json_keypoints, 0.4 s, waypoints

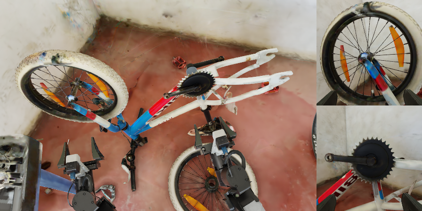R 351 -25 422, 90 31 30, 33 -95 0, 83. L 258 388 452, 90 22 37, 28 -95 -11, 84. Camera -8 1 1117, 52 18 -84, 10 -98 -15
{"right": {"points": [243.1, -62.2, 386.2, 334.5, 24.1, 421.8, 368.1, -73.3, 422.3]}, "left": {"points": [149.9, 361.7, 407.8, 272.6, 338.3, 446.6, 243.6, 438.0, 458.1]}}

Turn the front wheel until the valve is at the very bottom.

{"right": {"points": [242.7, -61.4, 387.2, 334.9, 24.3, 421.8, 368.0, -73.1, 421.8]}, "left": {"points": [150.9, 364.8, 400.3, 273.6, 343.2, 440.1, 246.7, 444.1, 441.0]}}
